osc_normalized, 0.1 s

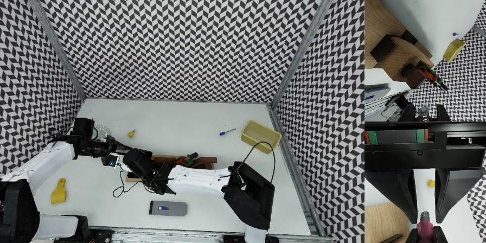R 264 149 163, 69 54 -49, 69 -27 67, 16. L 283 173 153, 25 -80 -55, 69 -26 68, 24. Camera -110 -51 817, 65 2 -76, 4 -100 1

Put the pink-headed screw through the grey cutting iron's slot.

[0.008, -0.001, 0.000, 0.000, 0.000, 0.000, 1.00, 0.000, 0.000, 0.000, 0.000, 0.000, 0.000, 0.47]
